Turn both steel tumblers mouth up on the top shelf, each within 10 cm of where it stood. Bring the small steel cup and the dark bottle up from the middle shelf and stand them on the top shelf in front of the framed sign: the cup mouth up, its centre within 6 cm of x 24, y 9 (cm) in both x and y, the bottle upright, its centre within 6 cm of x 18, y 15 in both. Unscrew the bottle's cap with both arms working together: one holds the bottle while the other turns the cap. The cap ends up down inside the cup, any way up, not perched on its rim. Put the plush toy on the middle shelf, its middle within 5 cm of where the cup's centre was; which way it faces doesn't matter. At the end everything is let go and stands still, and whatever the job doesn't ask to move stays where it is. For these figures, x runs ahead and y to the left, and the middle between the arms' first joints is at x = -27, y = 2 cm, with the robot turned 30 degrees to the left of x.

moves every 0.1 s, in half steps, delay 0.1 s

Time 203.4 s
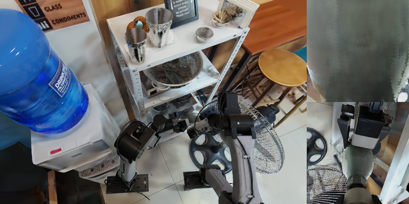C561 R548678327478587545452450572029 L543711344593507537529550418061

R502458460488512512490
R493454468490516523490
R487452478491522531490
R485438492498528536490 L500500502500500502490
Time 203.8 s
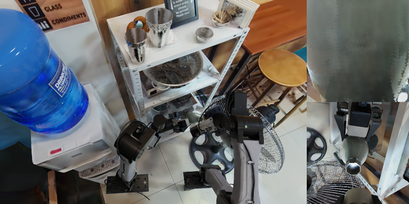C561 R551669324479585549459447574029 L543711344593507537529550418061

R480436499502530541490 L497502504498498502490
R475448502499530544490 L493488503492492501490
R475450504499532546490 L489474504488488500490
R474448508498532548490 L485454504486484500490
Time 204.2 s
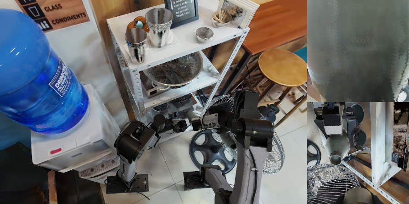C561 R550658325475577558479437575029 L542711344592508538530549418061

R478446511500532549490 L481446503484480497490
R480442513500532549490 L482450499480478499490
R481440515502532549490 L483458495476478498490
R483434518504532549490 L481458491472476500490
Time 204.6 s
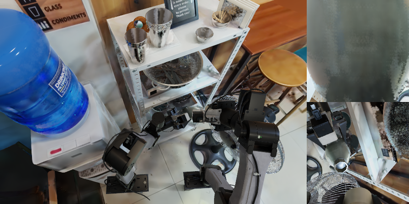C561 R549651325471571564500433574029 L540700346589506545538546420061

R487432518506534550490 L479454493472476498490
R491428521506534550490 L475444492472472498490
R494426523509534548490 L473434492472472496490
R496426528509534548490 L471420489475470494490
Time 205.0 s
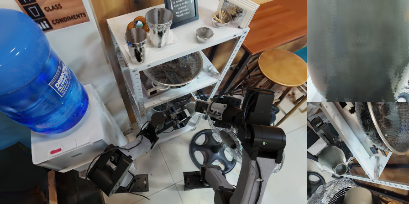C561 R548640326470562573529433569029 L537688343583508555549535420061

R497426530508532550490 L467412489477470492490
R498424536510532550490 L464410486477470490490
R499422542510530550490 L460412486477470492490
R498422548512528551490 L458410483479470493490
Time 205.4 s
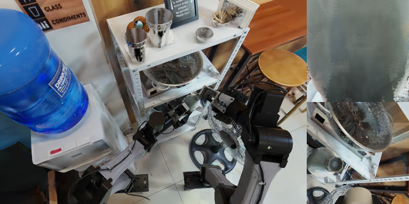C561 R548630329471552580553439559029 L532671340576507564561525425061

R499422555512528551490 L456408483481472493490
R497428556511524548490 L458414483485474496490
R497432556511522544490 L459422487486476496490
R498440550512520538490 L467438489488480498490
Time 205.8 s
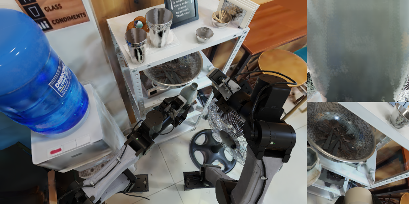C561 R548620335471542586572450548029 L527654337569507572571517431061

R500442551512520536490 L467438489490482498490
R502440551512520538490 L468432487490482498490
R501436547515518535490 L468430487494484497490
R500436549516520537490 L466422486497484495490
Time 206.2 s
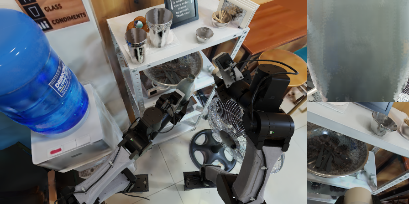C561 R549614342473536589583462540029 L523644335563509577576512436061

R500438553516520537490 L463424488496484497490
R500442549515518535490 L469436489496486497490
R500438551517520535490 L469432489496484497490
R500436553516520537490 L471440493492484499490
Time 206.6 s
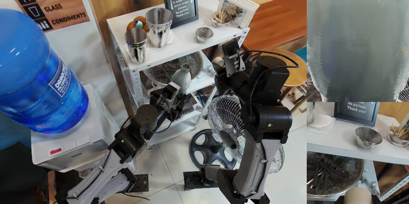C561 R549609348476529593591474532029 L517630333558506581581509442061

R498440548517518535490 L474450496491486503490
R498444552517516533490 L470448497494484501490
R493450556515514533490 L468450497494484501490
R491450555515512531490 L470452497492484501490
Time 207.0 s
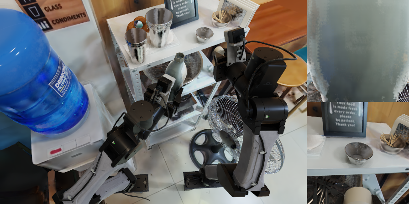C561 R548603354480522595596486524029 L513618331553506585585506447061

R490460551514510525490 L476456498494488499490
R491472543511506518490 L482466499496490499490
R488478535510504514490 L488480500498494500490
R489480533508502511490 L493486503498494500490
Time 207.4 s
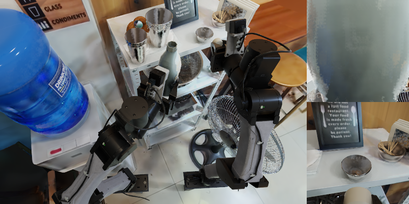C561 R548601360482518597598495520029 L508608330548504587587502451061

R487486532507502509490 L495486503
R489486531505500507490 L495482505
R488484526507500507490 L495482503500496498490
R488482522507500507490 L495484503
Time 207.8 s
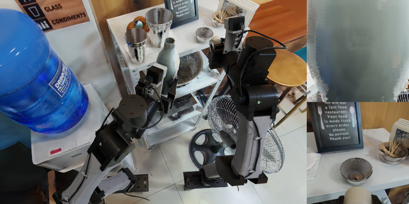C561 R547601363482518597598497519029 L507605329548504588588501452061

R489484520507500507490 L497486504
R488484522507500505490 L495484505502496498490
R488484522507500505490 L497490506
R489482518507500505490 L499498506
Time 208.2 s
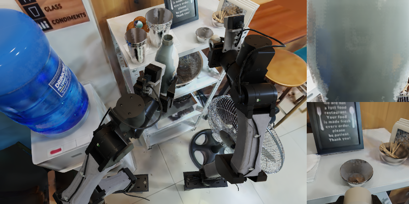C561 R547601364482518597598498519029 L507603329548503588588500452061

R490480515509500506490 L501498506
R490480513509500506490 L499498506
R490482513509500506490 L499498506
R490484511507500505490 L499498506
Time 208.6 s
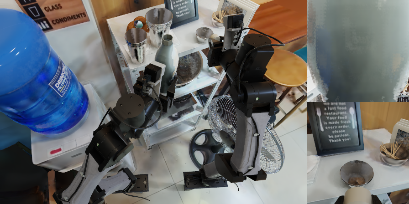C561 R546601365481517597598498519029 L507603329547503588588500453061

R494488511506500503490 L501498506
R498496510 L501498506
R498500510 L501498504
R499502506 L504498503
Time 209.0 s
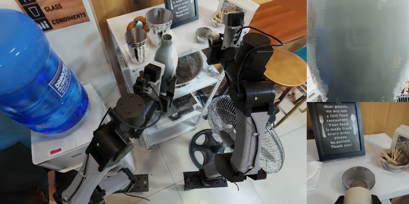C561 R545599366481514597598499519029 L506603329546503589589500454061

R499504504 L504496503
R500504502 L502496502
L500496500
L500494498
